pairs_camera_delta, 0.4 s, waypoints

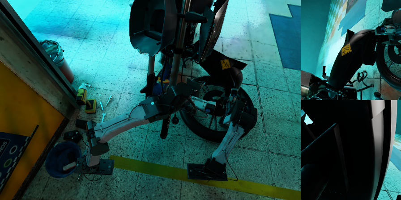R 547 -51 1088, 30 -84 45, 91 12 -38, 92. L 212 -31 694, 79 -30 54, -3 86 52, 92. Camera 1268, -1 -49 -87

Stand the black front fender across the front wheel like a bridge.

R: position x=-6 y=+1 z=+16 rotation rx=-0.9 ry=-1.9 rz=-0.2 grip=+1 | L: position x=+0 y=+0 z=-1 rotation rx=-0.1 ry=+0.3 rz=-0.1 grip=+1
